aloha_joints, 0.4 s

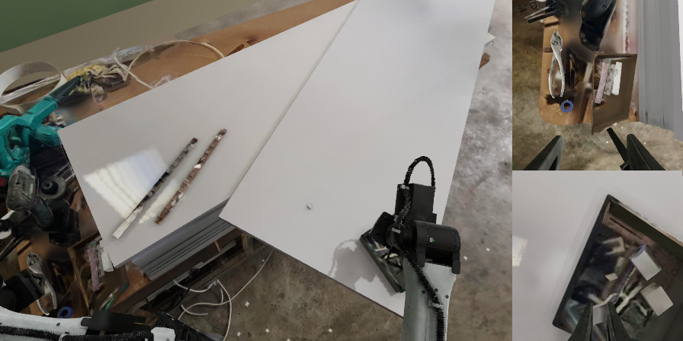R joints 14 117 137 -89 10 23, 432 -153 281, 38 -8 -92, -19 -98 1, 13. L joints 108 92 100 -81 25 43, -34 565 273, 33 38 -86, 86 -50 11, 59. Camera 97 52 970, 46 21 -86, 42 -91 0
[1.883, 1.606, 1.746, -1.420, 0.441, 0.743, 0.63, 0.249, 2.049, 2.395, -1.550, 0.175, 0.398, 0.14]

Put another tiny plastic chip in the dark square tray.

[1.883, 1.606, 1.746, -1.420, 0.441, 0.743, 0.62, 0.205, 1.935, 2.146, -1.379, 0.136, 0.348, 0.09]
